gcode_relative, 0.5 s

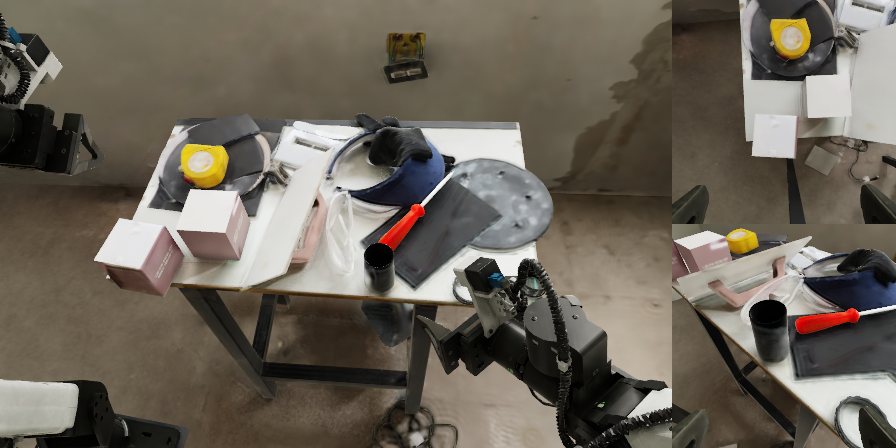R 242 -95 104, 62 68 -38, 73 -68 -3, 94. L 270 399 314, 47 0 -88, 0 -100 0, 94. Camera -58 -43 710, 55 17 -82, 18 -98 -9

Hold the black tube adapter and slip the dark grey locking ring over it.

T1 G91 G1 X8.8 Y24.0 Z-25.4 A0.4 B-1.6 C1.6 S87.6
